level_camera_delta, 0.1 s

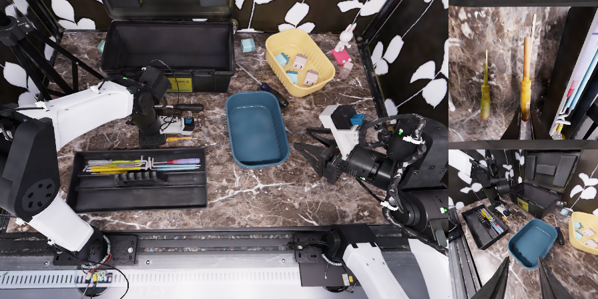R 183 457 207, -68 44 59, 66 2 75, 44. L -172 669 301, 4 100 2, 12 2 -99, 13. Camera 700, 3 93 38, 100 -3 0

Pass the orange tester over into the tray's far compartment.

R474494513502492511501 L507461501514484479487
